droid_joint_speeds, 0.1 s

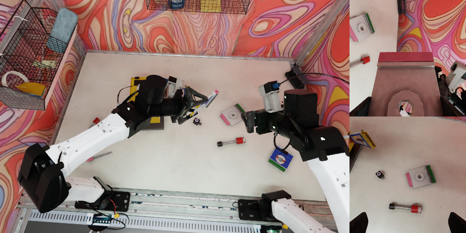R joints 14 56 64 -52 -6 0, 267 -219 254, 66 27 -70, 31 -95 -7, 91. L joints -39 80 61 -3 30 -77, 280 -31 264, 30 -90 -33, 9 -32 94, 78. Camera -87 24 853, 48 3 -88, 6 -100 0

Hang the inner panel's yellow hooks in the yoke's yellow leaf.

[-0.10, 0.00, -0.04, 0.41, -0.39, -0.25, 0.00, 0.17, -0.19, -0.01, -0.07, 0.30, -0.28, 0.60]
